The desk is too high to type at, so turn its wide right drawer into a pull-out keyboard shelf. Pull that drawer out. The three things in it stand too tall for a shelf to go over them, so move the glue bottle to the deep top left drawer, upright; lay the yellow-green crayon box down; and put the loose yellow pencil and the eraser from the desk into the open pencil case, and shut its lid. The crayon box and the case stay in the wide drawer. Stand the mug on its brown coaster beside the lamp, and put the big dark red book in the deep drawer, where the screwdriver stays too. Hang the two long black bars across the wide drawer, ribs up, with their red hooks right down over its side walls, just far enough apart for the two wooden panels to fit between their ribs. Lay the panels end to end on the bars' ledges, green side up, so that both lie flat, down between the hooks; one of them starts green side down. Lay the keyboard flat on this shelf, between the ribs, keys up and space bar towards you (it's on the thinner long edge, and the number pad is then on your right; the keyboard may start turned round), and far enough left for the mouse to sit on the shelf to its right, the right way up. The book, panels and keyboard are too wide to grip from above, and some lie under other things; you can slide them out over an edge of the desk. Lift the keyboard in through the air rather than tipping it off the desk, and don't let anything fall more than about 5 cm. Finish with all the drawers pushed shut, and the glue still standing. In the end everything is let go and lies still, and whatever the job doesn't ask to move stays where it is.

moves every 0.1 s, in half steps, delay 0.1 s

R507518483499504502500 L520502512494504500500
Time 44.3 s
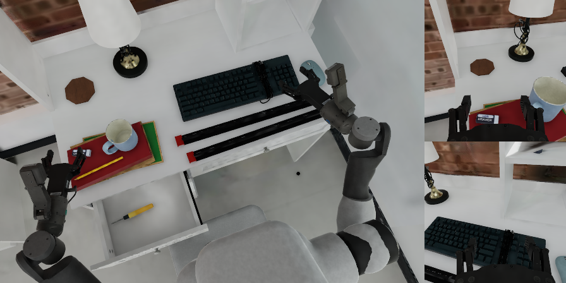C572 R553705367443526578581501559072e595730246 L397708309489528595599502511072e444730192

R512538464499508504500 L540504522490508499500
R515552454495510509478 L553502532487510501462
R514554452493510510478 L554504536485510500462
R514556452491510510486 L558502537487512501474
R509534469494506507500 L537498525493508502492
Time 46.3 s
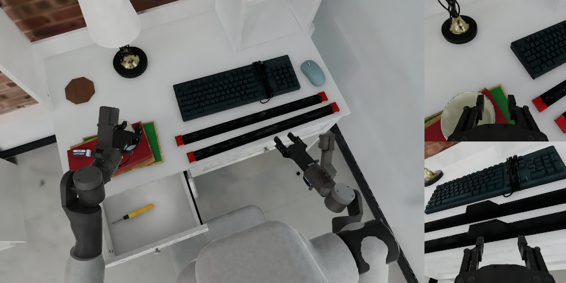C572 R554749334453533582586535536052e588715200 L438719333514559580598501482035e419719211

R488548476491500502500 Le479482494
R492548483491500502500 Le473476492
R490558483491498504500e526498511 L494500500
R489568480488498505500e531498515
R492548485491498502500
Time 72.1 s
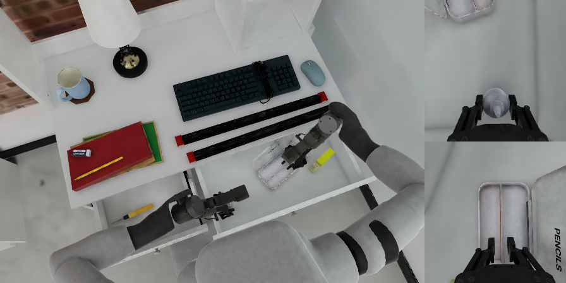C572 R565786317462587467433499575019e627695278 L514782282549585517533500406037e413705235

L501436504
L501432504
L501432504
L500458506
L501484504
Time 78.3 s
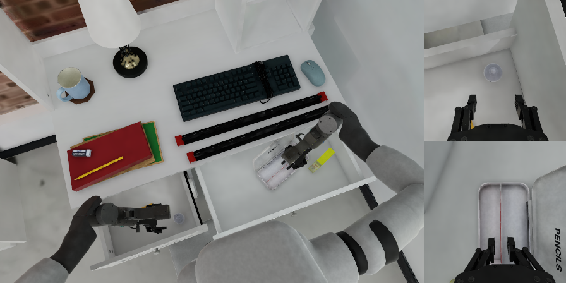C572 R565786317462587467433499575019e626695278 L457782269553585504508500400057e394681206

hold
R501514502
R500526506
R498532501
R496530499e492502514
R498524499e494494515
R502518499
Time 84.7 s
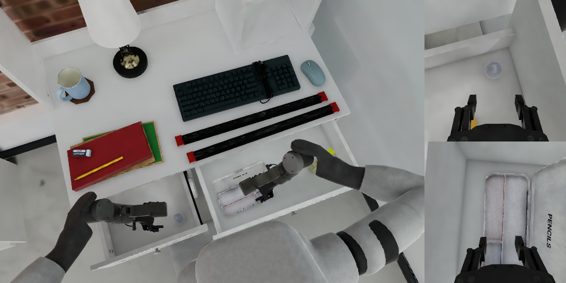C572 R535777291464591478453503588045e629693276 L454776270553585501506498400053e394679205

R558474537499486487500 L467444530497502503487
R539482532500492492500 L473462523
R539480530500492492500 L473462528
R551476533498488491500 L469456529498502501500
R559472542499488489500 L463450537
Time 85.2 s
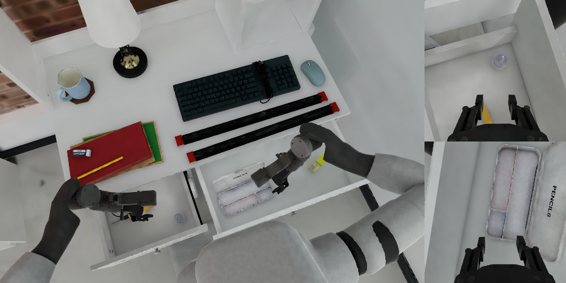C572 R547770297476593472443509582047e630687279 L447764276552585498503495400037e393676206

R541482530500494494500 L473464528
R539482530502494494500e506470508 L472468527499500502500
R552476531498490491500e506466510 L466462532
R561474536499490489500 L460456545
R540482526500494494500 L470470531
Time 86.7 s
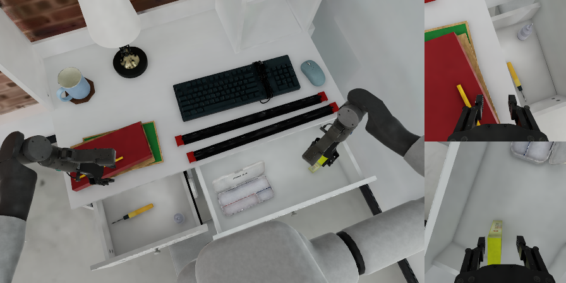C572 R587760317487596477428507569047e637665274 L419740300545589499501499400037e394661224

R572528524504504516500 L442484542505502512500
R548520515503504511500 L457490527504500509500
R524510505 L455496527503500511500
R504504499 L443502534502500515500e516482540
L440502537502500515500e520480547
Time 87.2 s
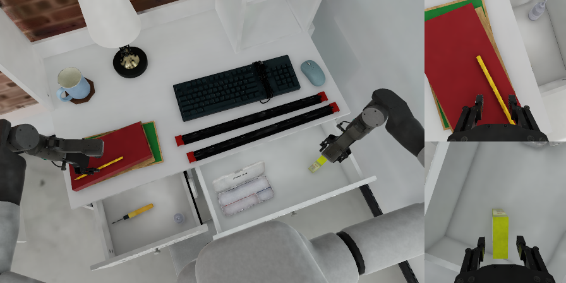C572 R596763321479596479429499570047e638663271 L408738308538593502500502400037e396657230

L456500525501500511500
L464508519499500510500
L466512517497500512500
L470516512497500512500
L474514509498500508500e517488528
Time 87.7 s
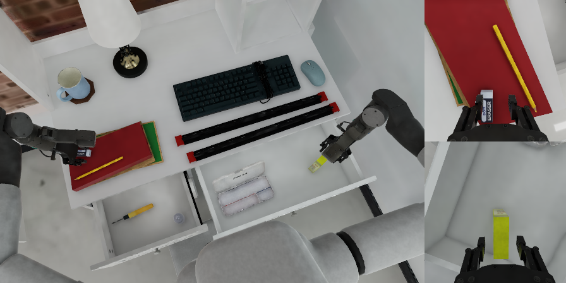C572 R597764321479595479429499570047e638663271 L398739314528596502499502400037e400654239

L479512509498500506500e516486525
L476506506497500510500
L483504508498498506500
L485504508
L486508504499500504500
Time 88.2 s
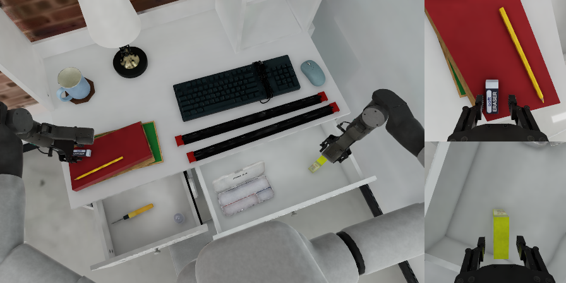C572 R597764321479595479429499570047e638663271 L393740316523597501499501400037e403653244

L488510505498500506500
L493508504
L496506501
L496504499
L499504498
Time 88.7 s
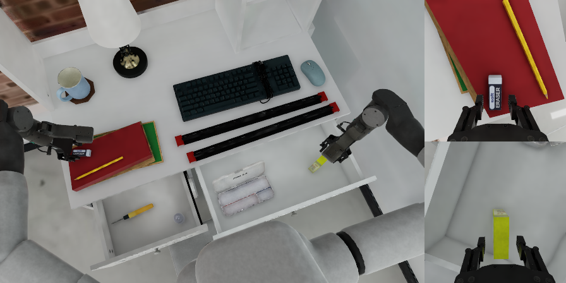C572 R597764321479595479429499570047e638663271 L392741317521598500499501400037e404654246

L499504498
hold
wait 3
R500516500
R500532500
R501544496498502499500
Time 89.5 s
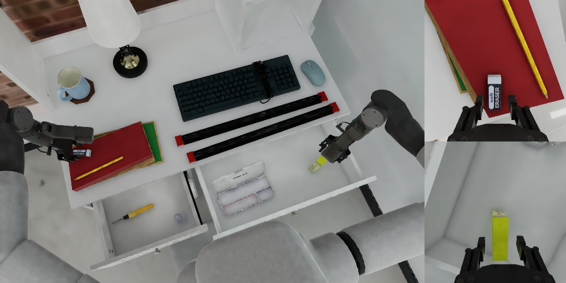C572 R596767321478595480429499571047e638664272 L391741317521598500499500400037e404654246

R501546496
R503528497
R502508499
R501500502501502498462
R501500502501502498462
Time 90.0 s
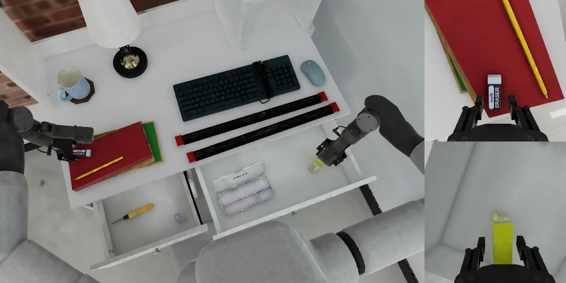C572 R596773320478595479430500571042e637666274 L391741317521598500499500400037e404654246

R500498500500500500474
R500498500500500500487
R500500500500500500488
R500500500500500500488
R491494510510500509490
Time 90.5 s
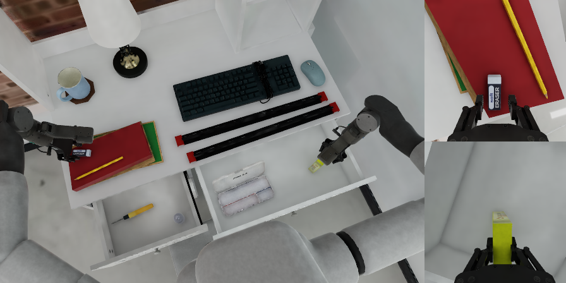C572 R596773320479595479430500572022e637665273 L391741317521598500499500400037e404654246

R480488519520500518490
R482492518523500521490
R481498515523500521490
R484504514521500521490
R481506515521500522490
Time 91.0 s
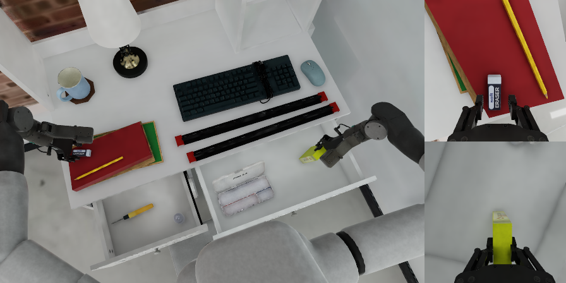C572 R590771327460592499433471568022e639661270 L391741317521598500499500400037e404654246

R486510513521500521490
R493514510523502521490
R505520495523502521490
R520526481521500521490
R526526474511500511514
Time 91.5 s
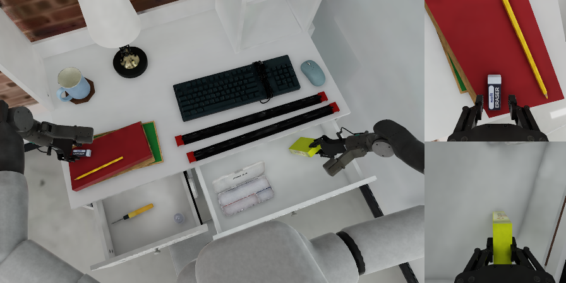C572 R587774330443580518441445559022e639660268 L391741317521598500499500400037e404654246

R525524476501502502514
R517522484501502502521
R517524484501500502513
R515528485502500501517
R514528487502500501512
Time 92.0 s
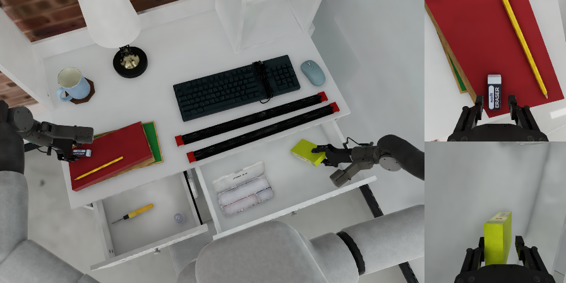C572 R591780325439576522444439556049e639662269 L391741317521598500499500400037e404654246

R510530488501500502518
R509530490501500502512
R511536491501500502507
R513540489
R519524483
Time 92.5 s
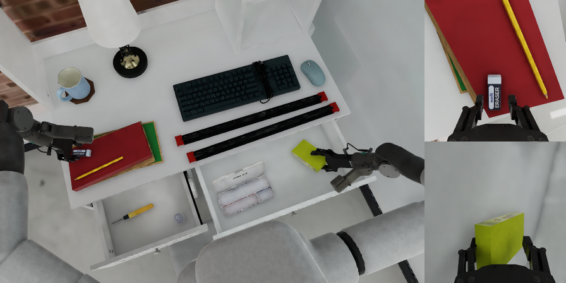C572 R593787323437574523445437555066e638665271 L391741317521598500499500400037e404654246

R523506477
R531478478
R534456476
R532438482
R528428489
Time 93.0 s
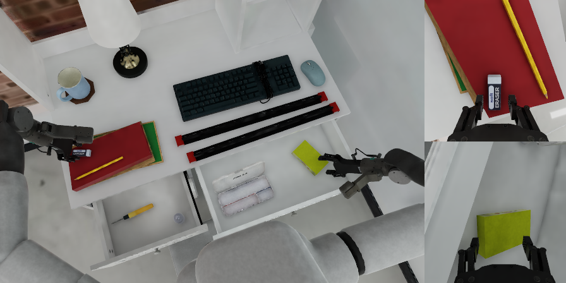C572 R599782318437575522445437556066e639661269 L391741317521598500499500400037e404654246

R517454499
R504486501
hold
hold
hold
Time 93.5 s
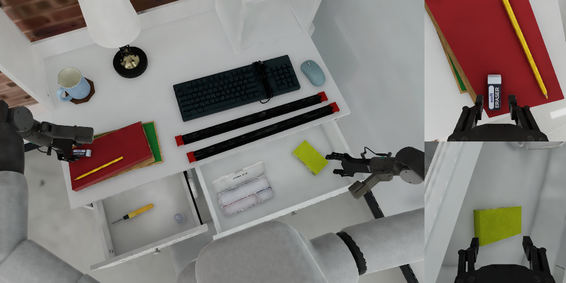C572 R602775317437575522445437556066e640655265 L391741317521598500499500400037e404654246

hold
L502510501
L502520501
L502526501
L502528501500498500500
L502518501
L501506498
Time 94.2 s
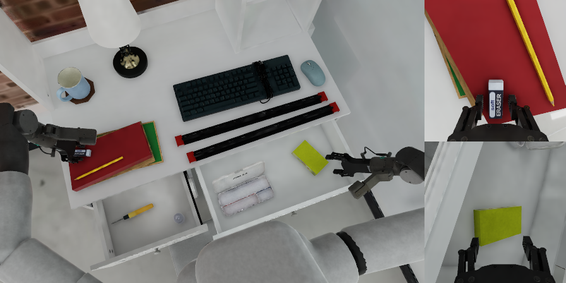C572 R602775317437575522445437556066e640655265 L392746317521598501500501400037e404656247

L501502498498500499470
L500502500498500499470
L502502501500500500482
L502500501500500500488
L502500501500500500488
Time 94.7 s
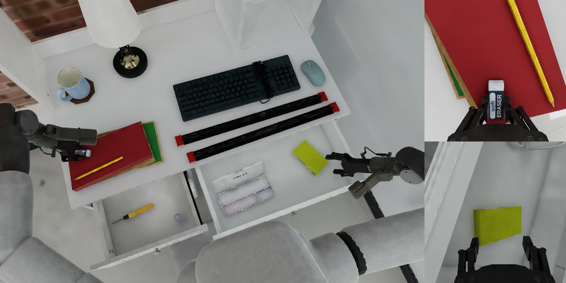C572 R602775317437575523445437555066e640655265 L392747317521598500500500400020e404656247

L502500501500500500488
L502480501
L500462500
L497442503
L499434504
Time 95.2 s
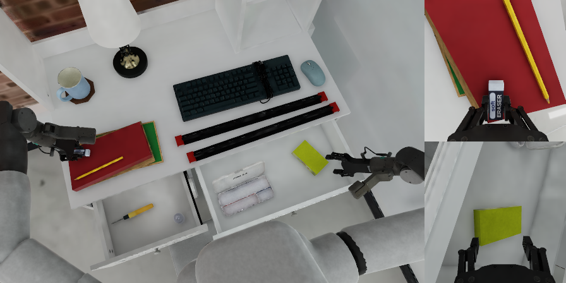C572 R602775317437575523445437555066e640655265 L392741317521598499500499400020e404654246

L499456504
L496484501
hold
hold
hold
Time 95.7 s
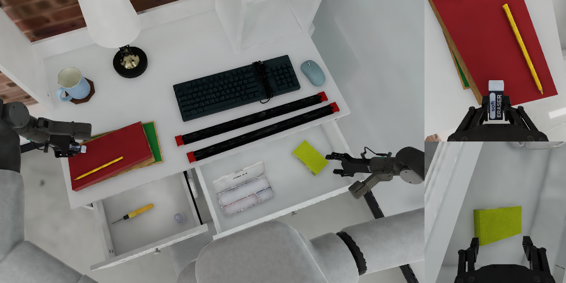C572 R602775317437575523445437555066e640655265 L392736317521598500500500400020e404651245

L528496497499502496490
L554494494498504491490
L569498492500502492490
L571500491502498494490
L574500490500500494490
L546500492
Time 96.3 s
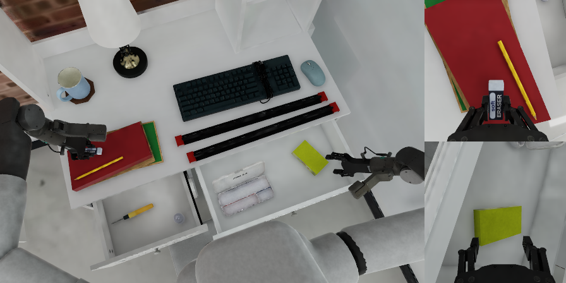C572 R602775317437575523445437555066e640655265 L408736315527596499500499400020e402648241

L546502492501498496490
L559504490504494495490
L573506485502496494490
L546504490
L546506490501496498490
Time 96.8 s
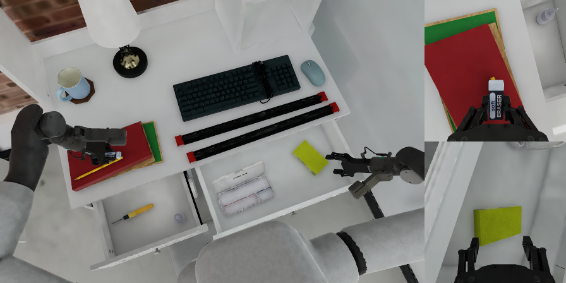C572 R602775317437575523445437555066e640655265 L421738312530595500503499400020e400647237

L560508488503492497490
L572510481502494494490
L545506488
L545508488502498499490
L558512487502494499490
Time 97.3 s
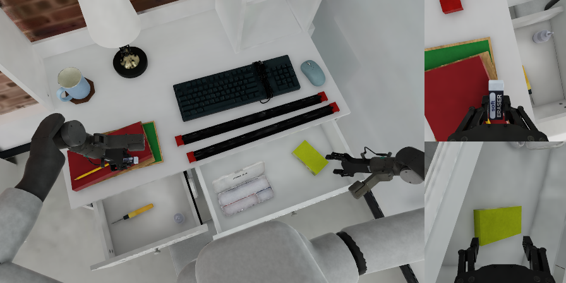C572 R602775317437575523445437555066e640655265 L435741309532595504509501400020e399647235

L572512481501494496490
L547508488e493516494
L546512484501496498490e493520494
L559518481501494496490
L573520477501496496490
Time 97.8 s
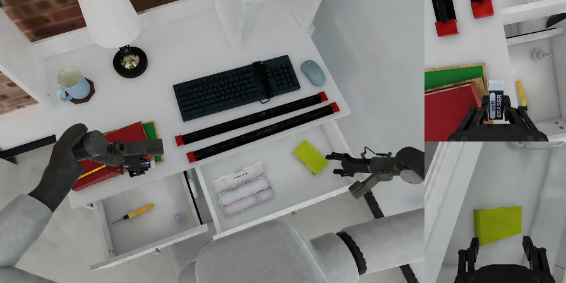C572 R602775317437575523445437555066e640655265 L447743306534594506514502401020e398649234

L546512486
L548512484499498498490
L558518485501494498490
L571524476501496498490
L547516482
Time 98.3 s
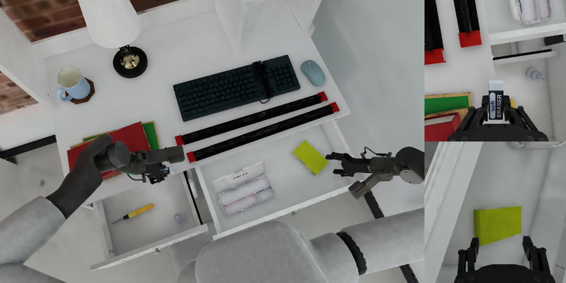C572 R602775317437575523445437555066e640655265 L463748302535593509520502402020e399652236

L547516482499498498490e502526509
L557520483501494498490e502534515
L572524474499496496490
L549516482
L546518484499500498490
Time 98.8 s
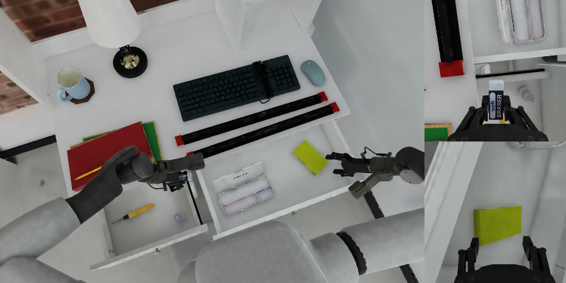C572 R602775317437575523445437555066e640655265 L476752297536593510523502403020e400658240

L556524485501496498490
L569528476499496498490
L547518482
L544520483
L554526484500496500490
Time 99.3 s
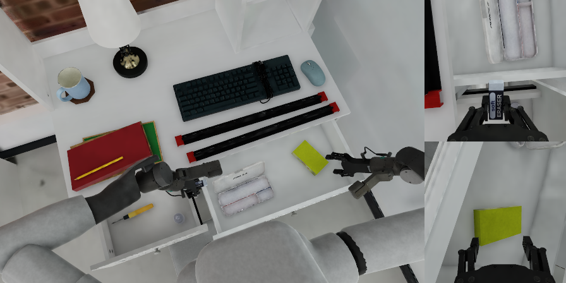C572 R602775317437575523445437555066e640655265 L488757294537592511526502403020e403664245

L567532475499496498490e522562525
L547520482e515548513
L547522482497498497490
L554530486498496499490
L564538479499496498490
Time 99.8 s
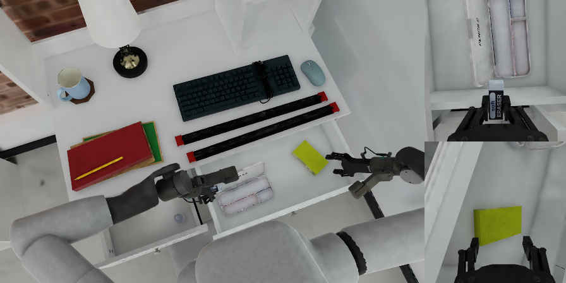C572 R602775317437575523445437555066e640655265 L500764290537592512529501404020e408674250

L543524487
L542526485498496499490
L549536489499492502490
L558540479498494499490
L542526485
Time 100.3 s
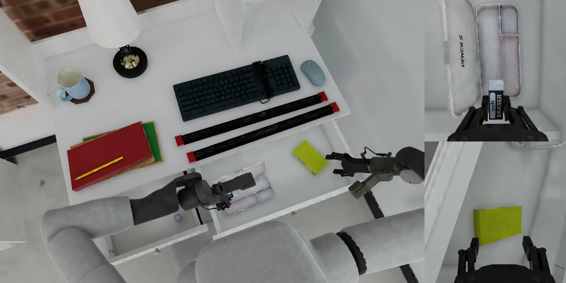C572 R602775317437575523445437555066e640655265 L513772287537592514534501406020e416686255

L532524488498496499490e525518513
L529524494e527514516
L525524492500498500490
L521520493500496500490
L517516492
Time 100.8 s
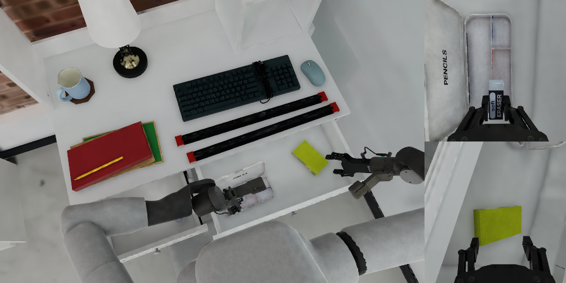C572 R602775317437575523445437555066e640655265 L521778285537592515537500407020e422692258

L514512494
L513510497498498499490e515500513
L511512497e515498513
L508510502501498502490
L508510500
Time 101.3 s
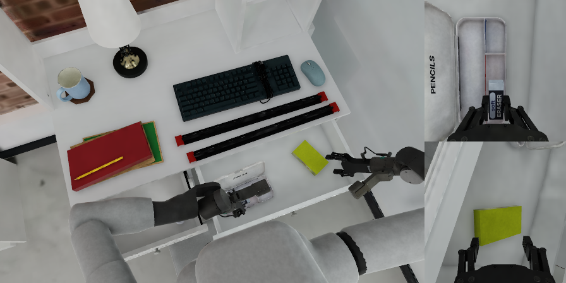C572 R602775317437575523445437555066e640655265 L524781283536592514538499408020e425694259

L509506498
L504504499
L500502500
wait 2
L500520500
L500540500
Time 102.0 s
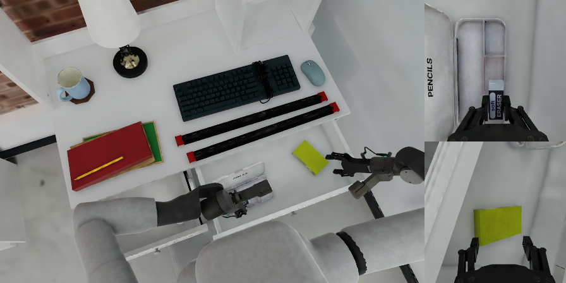C572 R602775317437575523445437555066e640655265 L525782283536592515539500408020e427696259

L499546498
L499542498
L499524498
L499508498
L502500501501498498514
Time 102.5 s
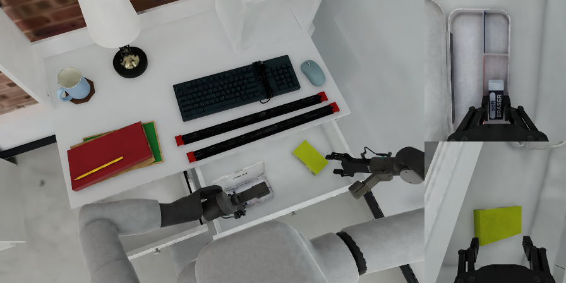C572 R602775317437575523445437555066e640655265 L525790283536592515539500408020e429698259

L502500501501498498511
L500500500500500500507
hold
hold
hold
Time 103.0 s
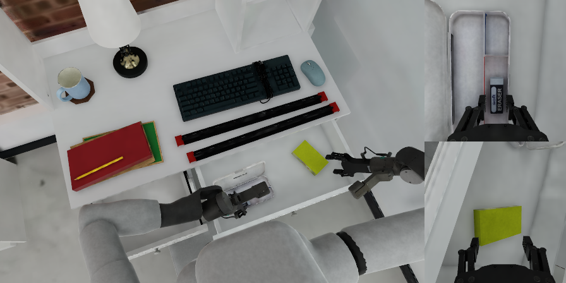C572 R602775317437575523445437555066e640655265 L526790283536592515539500408029e429698259

L499476498
L499450498
L502424507
L504414509
L504444509
L504478509
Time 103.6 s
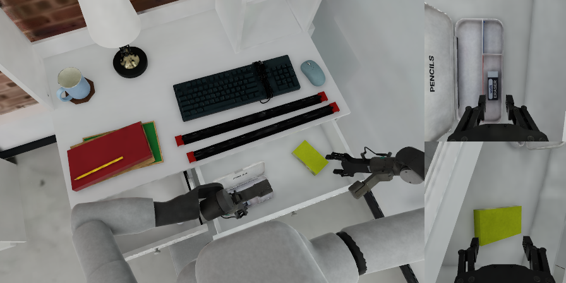C572 R602775317437575523445437555066e640655265 L525777282536592514539499408029e426695259

L499496504
L501496504
L501496504
L501496504
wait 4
L476486506501500498490
